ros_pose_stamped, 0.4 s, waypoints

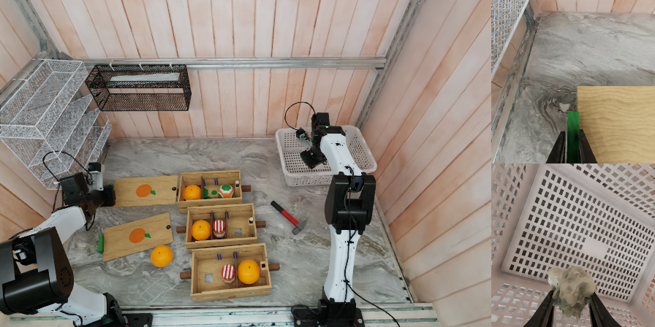R 522 -335 105, 35 -7 -93, 43 -87 23, 34. L 408 413 103, 77 6 -64, 6 -100 -2, 11. Camera -119 -62 882, 63 -1 -77, -2 -100 0
right_pose: {position: {x: 0.5218, y: -0.3352, z: 0.1050}, orientation: {x: 0.953, y: 0.241, z: 0.164, w: 0.078}}
right_gripper: {position: 0.0338}
left_pose: {position: {x: 0.4076, y: 0.4134, z: 0.1033}, orientation: {x: -0.905, y: -0.024, z: -0.423, w: 0.023}}
left_gripper: {position: 0.0108}

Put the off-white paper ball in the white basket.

right_pose: {position: {x: 0.5371, y: -0.3232, z: 0.1349}, orientation: {x: 0.942, y: 0.241, z: 0.223, w: 0.071}}
right_gripper: {position: 0.0310}
left_pose: {position: {x: 0.4076, y: 0.4132, z: 0.1034}, orientation: {x: -0.905, y: -0.024, z: -0.423, w: 0.023}}
left_gripper: {position: 0.0044}
